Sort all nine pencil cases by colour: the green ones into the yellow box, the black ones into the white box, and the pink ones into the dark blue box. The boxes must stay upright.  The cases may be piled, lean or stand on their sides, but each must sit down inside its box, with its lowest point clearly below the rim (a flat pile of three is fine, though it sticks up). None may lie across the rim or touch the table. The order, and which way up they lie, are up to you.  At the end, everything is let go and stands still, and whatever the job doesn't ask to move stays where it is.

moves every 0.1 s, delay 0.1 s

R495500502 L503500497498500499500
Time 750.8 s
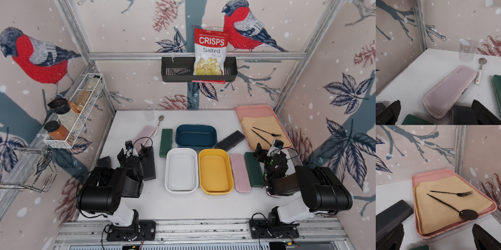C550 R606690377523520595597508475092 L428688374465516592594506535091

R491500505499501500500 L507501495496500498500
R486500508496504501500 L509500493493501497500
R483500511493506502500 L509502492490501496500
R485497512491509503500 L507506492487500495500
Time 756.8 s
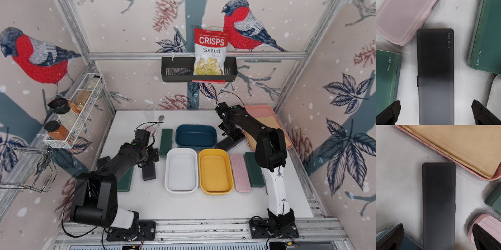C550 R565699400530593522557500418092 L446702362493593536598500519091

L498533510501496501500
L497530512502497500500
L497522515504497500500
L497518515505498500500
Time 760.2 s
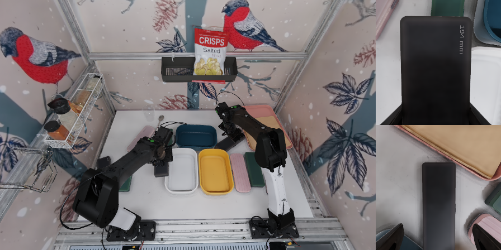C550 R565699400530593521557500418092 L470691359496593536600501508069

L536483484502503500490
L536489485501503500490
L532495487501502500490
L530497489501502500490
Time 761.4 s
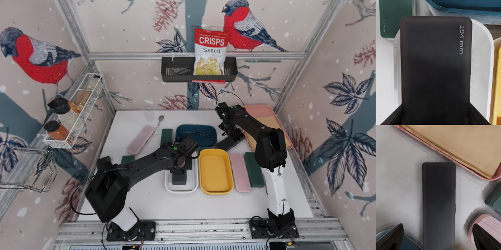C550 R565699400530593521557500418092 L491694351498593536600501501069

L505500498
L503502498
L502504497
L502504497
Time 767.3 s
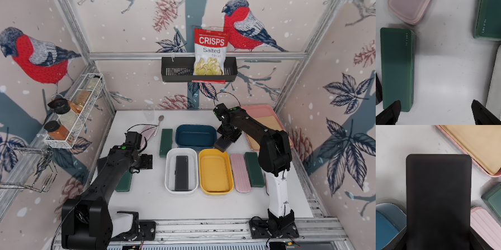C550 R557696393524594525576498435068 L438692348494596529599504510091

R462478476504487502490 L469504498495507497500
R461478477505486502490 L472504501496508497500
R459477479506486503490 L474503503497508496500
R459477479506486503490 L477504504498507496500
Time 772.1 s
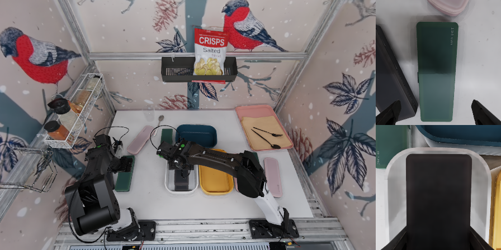C550 R493697353501593536600500500068 L418700348499597523600501503091

R500497500
R499497500
R499497500
R499498500
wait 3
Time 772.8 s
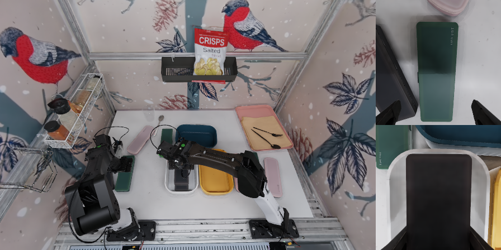C550 R493697353500593537600500500068 L418700348499597523600501503091

hold
R500506500 L499506501
R500512499 L498511502
R500521499 L498522505
R500529498501500500490 L497527509502499501500
R500530499 L497528511504500502500
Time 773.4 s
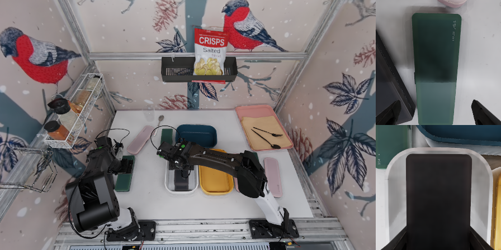C550 R493700353500593537600500500068 L418707346500598519600499504091

R498526500 L497526514505500503500
R497520502 L496519515506500503500
R498518502 L496516516506499502500
R500516501500500500516 L497510515505499502500
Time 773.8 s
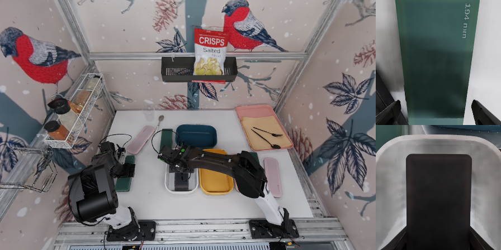C550 R493704353499593538600502500068 L418715347499598519600500504091

R501514500499500499516 L498508513504500502500
R502512500499500498514 L499503511504500502500
R503511499 L500501508504500501500
R503506499 L501499507503500501500
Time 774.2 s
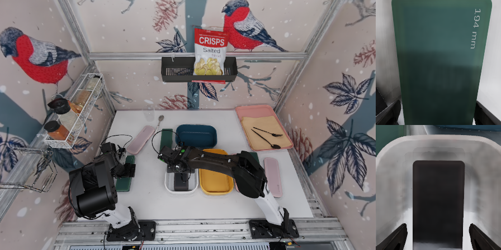C550 R492705353498592538600502500083 L417718349498598521600501504091

R503500499 L501499506
R505489499499500498508 L501498506
R507479499499500498508 L501498506
R519475498499500498505 L501498504502500500460
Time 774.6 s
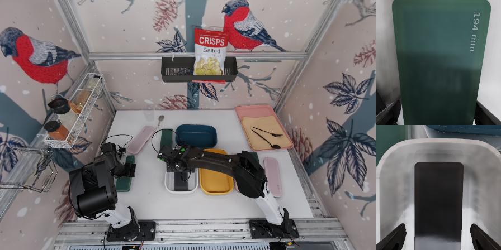C550 R492702353498592538600502500090 L417718349498598522600501504091

R529474497 L500499503501500500460
R541482497 L500499502501500500460
R549495496498501496500 L500499502501500500460
R552508499497502495500 L500494501501500500460
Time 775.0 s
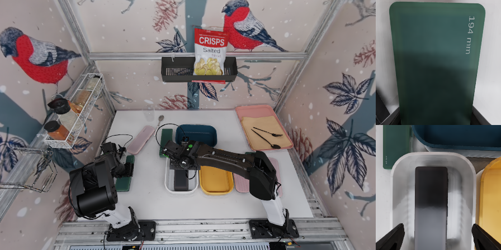C550 R501690351496592539600504500090 L417718350498597522600501504069

R549512500498502496500 L500488501501500500460
R545512500498502498500 L505478501
R544510500 L511467502
R542509501499502500500 L514460504
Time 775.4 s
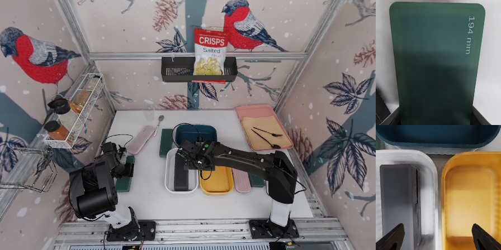C550 R517691350500592538600501496090 L419715349498598522600501504069

R542510500 L522462502
R542512499498502499500 L529468497
R542513498 L534474494498498500490
R541513498497501499500 L534475495498497500490
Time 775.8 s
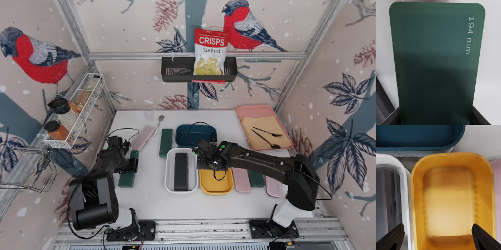C550 R532690350502592540600501492090 L429705350499597524600501501069

R541513497497501500500 L533475497499496500490
R541513496497501500500 L533475498500496500490
R542513495497500500500 L534475498500495500490
R541513495497500499500 L534476498500495501490
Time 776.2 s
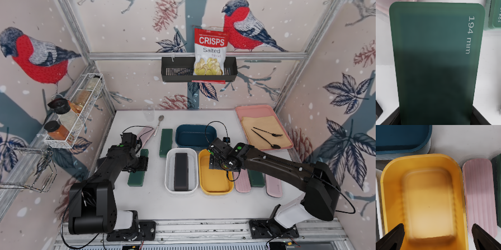C550 R546690349503591540599502488090 L442700350500597523600500499069

R541513495496500499500 L534476499501495501490
R540514495496499499500 L534479498501495501490
R541514495496499500500 L534480499501495501490
R541514494496499500500 L534483499501494501490
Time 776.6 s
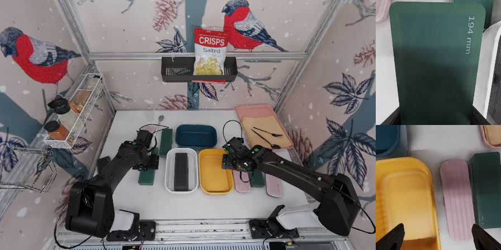C550 R561690349505591541599501485090 L456695349501597523600499498069

R540513494496498500500 L535485500501494501490
R538514494495498500500 L534490500500494502490
R538514494495497500500 L534491501499495502490
R538515494495497500500 L535492502500495502490
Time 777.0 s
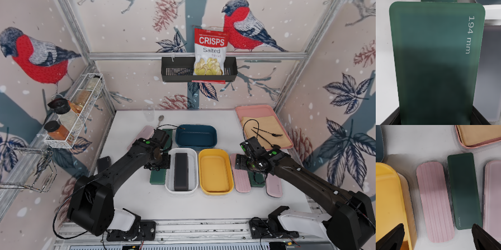C550 R576690348507591541598501480090 L470692349501597523600499498069

R537514493495497500500 L535492502501495502490
R536514494495496500500 L536493501501495502490
R536514494495496501500 L535494502501495502490
R536515494495496501500 L535495503501495502490
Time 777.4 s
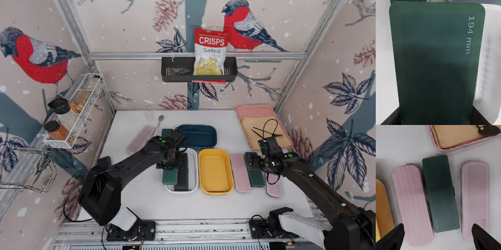C550 R591690347511591540597500476090 L484691349501597522600499498069

R534514494496495502500 L535495503501496502490
R530515496496494502500 L536495502501496502490
R527515498497493502500 L537495502501497502490
R523516499498493503500 L535495502501497502490
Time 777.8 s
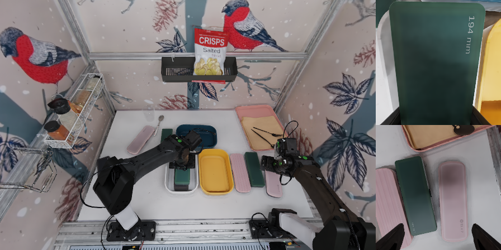C550 R605690345514591538596497472090 L498691349502598522600498499069

R519519501498493503500 L535496502501497503490
R516522502498493504500 L535496502501497503490
R513523504498493504500 L535496502501497503490
R507524505498494504500 L533497502501497503490
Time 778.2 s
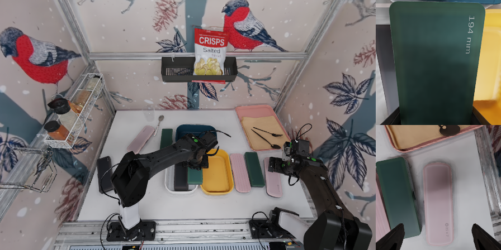C550 R614693345514592537596497473090 L513691349503597523600497498069

R502523506499494504500 L532497502501497503490
R498523505499495504500 L529498501501497504490
R497521504499496504500 L527500501501498504490
R496518503499497504500 L514500501501498504490
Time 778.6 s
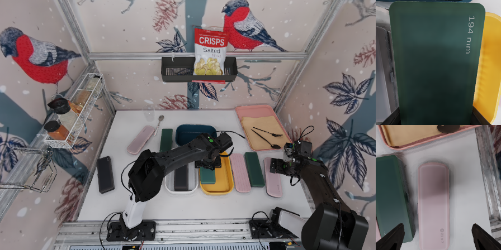C550 R615696345513592537597496476090 L527691349504597523600496499069

R496515503499498505500 L510501501500498505490
R495514502499498505500 L509501502500498505490
R495514501499498505500 L509501503501499504490
R495514500499498505500 L507504501501499504490
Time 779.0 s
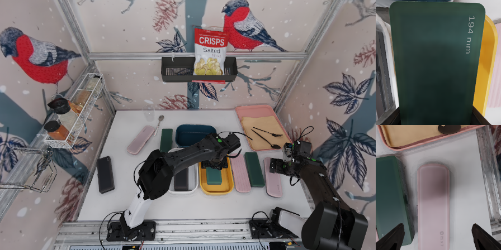C550 R615696346513592538597496477090 L533692349503597522600497500069

R495514500498498505500 L504505501501499504490
R496512500498499504500 L505504503502499503490
R497506501 L502503503502499503490
R499502501 L500504503502499503490
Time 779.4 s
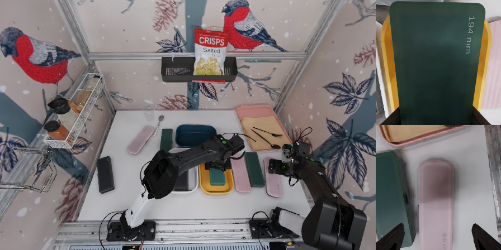C550 R614700346509593536598499478090 L535694348502598522600498500069

L500504504502499503490
L500506505502500503490
L500507504502500503490
L499506504502500503490
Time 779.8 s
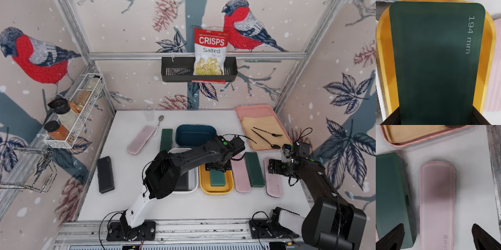C550 R614699346508592537598500478090 L535696348501598521600499501069

L498504504502500502490
L497504504502500503490
L496504503501500503490
L495504503501500504490
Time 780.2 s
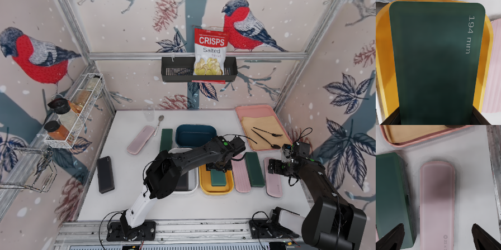C550 R614699346508592537598500478090 L536696349502598522600498500069

L495504502501500504490
L495504503501500504490
L495503502501500503490
L497500502
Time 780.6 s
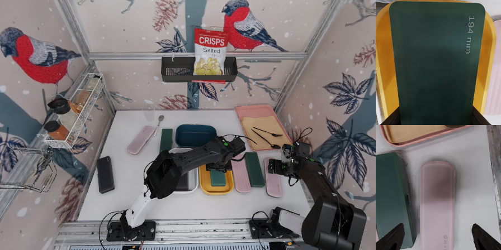C550 R614700346508592537598500478090 L536697349500597523600500501069

L498499501
L499499501
hold
hold
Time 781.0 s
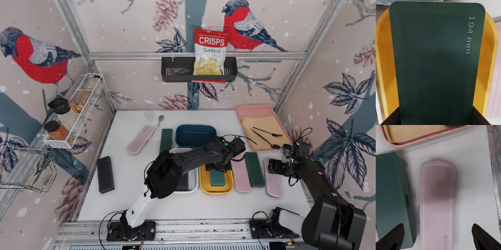C550 R614700346508592537598500478090 L536697349500597523600500501069

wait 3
R500506501 L500505500
R501512503 L500512499
R502522507 L500525498
R503527512 L499535497499499500490
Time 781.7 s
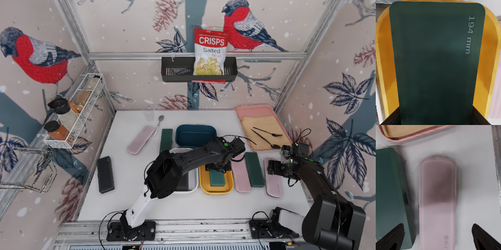C550 R614704345507594534598500478090 L535700349498597523600502501069

R504527515504500499500 L501537498
R505523518505499499500 L504535500
R505516519506499498500 L505531501
R505512519507500498500 L506526501
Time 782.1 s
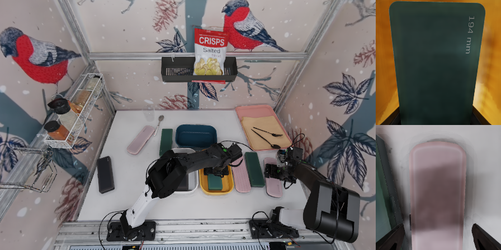C550 R614714346506595531598501478090 L534710348497598522600503501069

R504508516507500498500 L505520501
R503506513506500498500 L504517500
R503502512505499498500 L502511499500499499516
R502499510504499498500 L501508498500499499516
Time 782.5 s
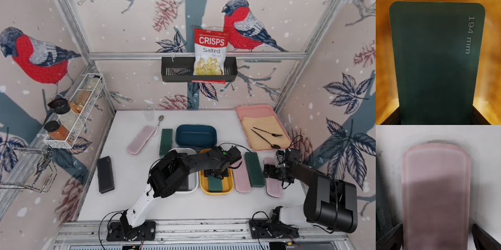C550 R615718348507594534598500478090 L535714349498597523600502501069

R501498508503500499500 L500505498499499500515
R501497507 L499505497
R501498506 L499499497
R501498506 L500494498
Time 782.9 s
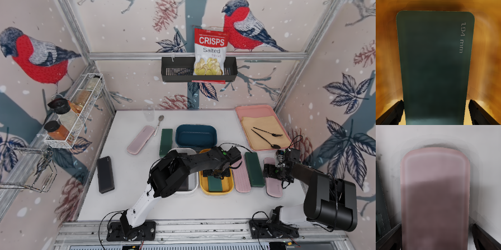C550 R615718349508594535598500478090 L535714349499597523600501501083

R500497505502500499460 L500482498
R501497504502500499460 L500471498
R500498503502500500460 L496462499500499499508
R500498503502500500460 L490457500500499499508
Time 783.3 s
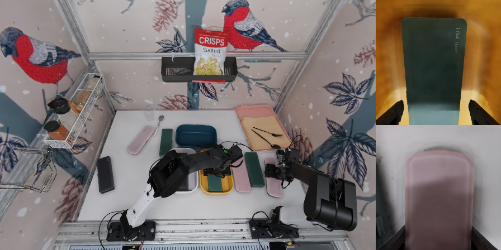C550 R615718350508593535598500478074 L536710350498597523600502501087

R500492503501500500460 L480455504500500499505
R501487503 L473453508
R496474504 L465461515502502498500
R492463506501499499490 L459471517503504498500
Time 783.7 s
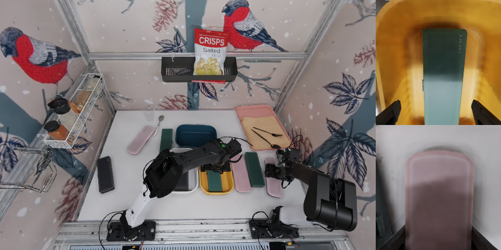C550 R615716350508593536598500478074 L530699352499597523600501502091

R488458506 L458482514502506500500
R482462505499497500490 L461488515503507499500
R476467502497496500490 L464489517505508498500
R472470502496494500490 L465489518506509497500
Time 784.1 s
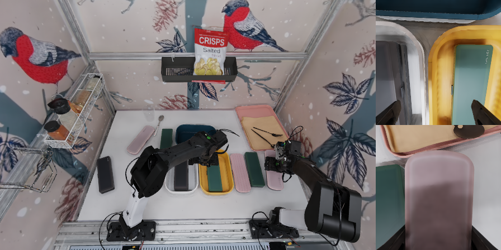C550 R610703355507591540599500483074 L515697357496597523600504498091

R470471504496491499490 L466488519507509496500
R470471507497488498490 L467488521507510495500
R468475508497484498490 L467490521507510495500
R467480509497482497490 L468491521507510495500
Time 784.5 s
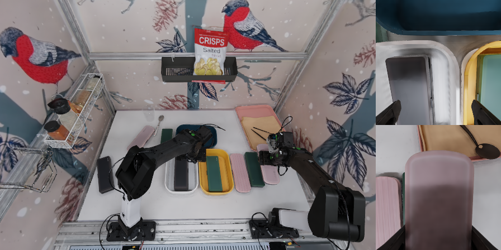C550 R599694360502591541600499497074 L501695363497596527600505493091

R465486510496480496490 L470492519507510495500
R464489511496478496490 L471492519507511495500
R463490513497478495490 L471491519507511494500
R464491514499478495490 L471491520507511494500
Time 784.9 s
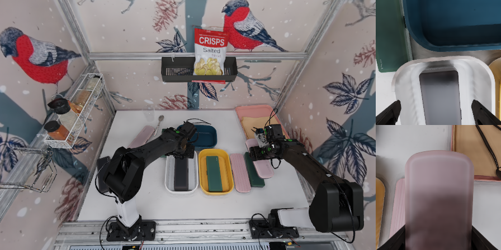C550 R587690365496592539598497518074 L488696369499595531599505488091

R462493515499477495490 L471491520507511494500
R463494516500477496490 L472491520508512494500
R463495517500477496490 L472491519508512494500
R462496517501476496490 L473491520508512494500
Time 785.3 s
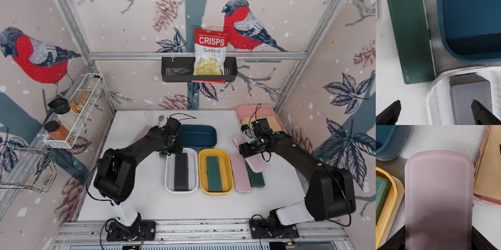C550 R574689370491592537591493540074 L474696375502594534598504483091

R461496517501476496490 L473490521508512494500
R459496518502475497490 L473490521509513494500
R458496518502475497490 L473491520509513495500
R458496518502475498490 L473491519509513495500
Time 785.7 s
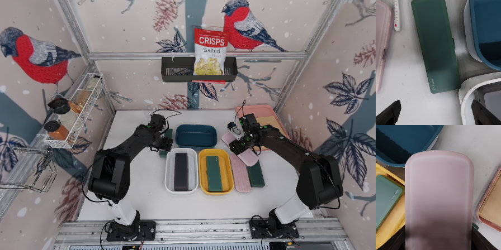C550 R562689377486592536579489560074 L461696381505593537597504477091

R457496518502475498490 L474490520509513494500
R458496518502475498490 L473491521509513494500
R458497516501474498490 L473492523509513494500
R458498514501474498490 L474493525509513495500
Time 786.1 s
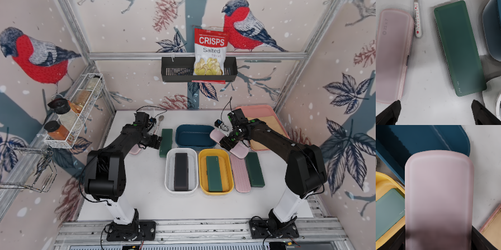C550 R549689384480591535563485576074 L448695385509591540596503471091

R458499513500474498490 L475493527509513495500
R458499512500474498490 L475492527509512495500
R457499512500474498490 L477493526509512495500
R458500510500474498490 L479494524508511495500
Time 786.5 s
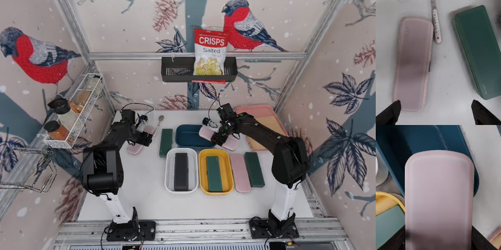C550 R535688392473591533543481588074 L436695392513590543594503466091

R459501509500474498490 L483497521507510495500
R460502508499474498490 L486498519506508495500
R462504506498476498490 L490501517505507495500
R465505504498479498490 L494503515504506495500
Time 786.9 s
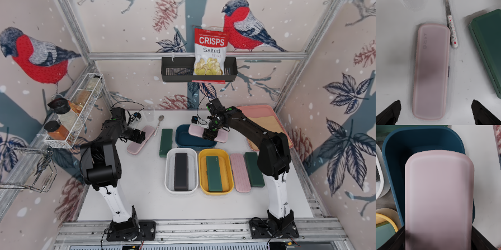C550 R522688399467590530522477595074 L427696397516588544592503462091

R478506497496485498490 L499501512504506496500
R481507495496488499490 L503502510504505496500
R483508495495491499490 L506502509504504496500
R484507497496493499490 L506500509505503496500
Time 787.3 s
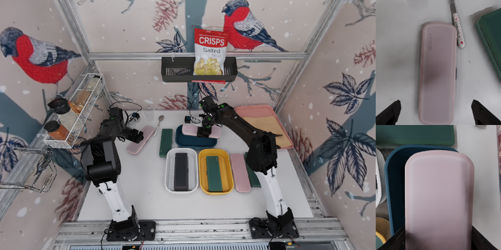C550 R515688402465590527512476596074 L426699398517589543591502460091

R485510496496494499490 L506500510505503496500
R488512493495494499490 L506499510505503496500
R489511494496495499490 L506500509505503496500
R491509494496496500490 L506499509505503496500
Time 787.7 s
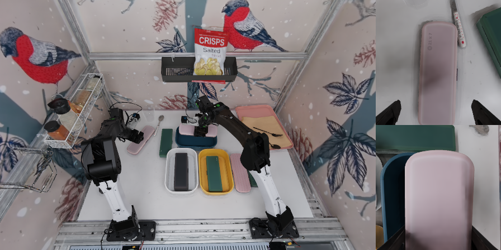C550 R511690403465590526509476597074 L426701399517589543591502460091

R494509493496496500490 L506496508505503496500
R495510493496497500490 L507496508505503496500
R495511494497497500490 L507496507505503496500
R494513494497497500490 L506496507505503496500
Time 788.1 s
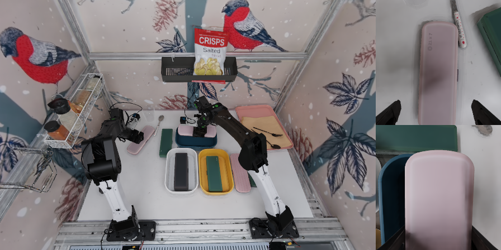C550 R510692403465590525508477597074 L426700399518588544591502459091

R494514495497497500490 L505497506504502497500
R495514494497497500490 L504499503502501498500
R496514494496497500490 L502501501
R497512493496497500490 L501502499
